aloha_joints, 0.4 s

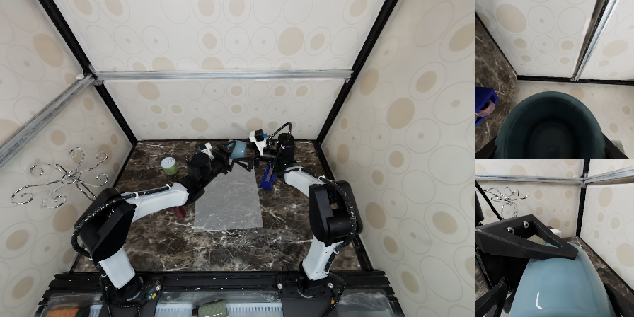R joints 10 106 67 35 -68 -3, 424 -72 266, 21 98 -1, 98 -21 -1, 95. L joints -41 106 66 39 -2 -90, 433 -49 262, 79 -62 -2, 2 -1 100, 74. Camera -58 -57 797, 64 -1 -77, -1 -100 1
[-0.714, 1.856, 1.146, 0.687, -0.032, -1.578, 0.78, 0.175, 1.847, 1.170, 0.613, -1.182, -0.058, 1.00]

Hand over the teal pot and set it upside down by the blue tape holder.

[-0.713, 1.855, 1.142, 0.687, -0.032, -1.578, 0.67, 0.178, 1.851, 1.175, 0.612, -1.153, -0.047, 1.00]
